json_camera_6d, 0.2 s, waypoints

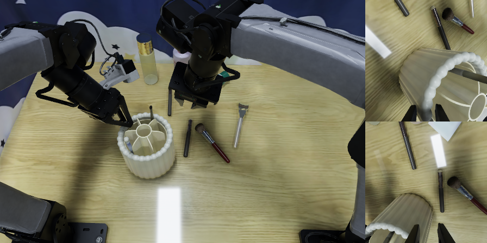R 13 -44 589, -18 40 90, 95 30 6, 23. L -133 -1 592, 54 53 65, 69 17 -71, 24. Camera 616, -1 -53 -85
{"right": {"position": [0.013, -0.044, 0.589], "rotation": [0.250, -0.863, 0.439, 0.951, 0.304, 0.057], "gripper": 0.023}, "left": {"position": [-0.133, -0.001, 0.592], "rotation": [0.488, -0.829, 0.271, 0.686, 0.173, -0.707], "gripper": 0.024}}

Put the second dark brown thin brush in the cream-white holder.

{"right": {"position": [0.029, -0.022, 0.634], "rotation": [0.357, -0.795, 0.490, 0.934, 0.313, -0.172], "gripper": 0.024}, "left": {"position": [-0.133, 0.000, 0.594], "rotation": [0.492, -0.823, 0.285, 0.689, 0.168, -0.705], "gripper": 0.020}}
